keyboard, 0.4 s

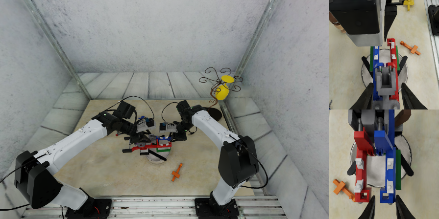R 39 645 353, -49 87 -6, -8 3 100, 30. L -79 587 328, 70 71 4, 8 -3 -100, 37. Camera 792, 0 75 66, 100 0 0

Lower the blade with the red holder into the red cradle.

R> d14 r25 w3 x1 L> a34 r8 w23 k8 q15 j6 x9
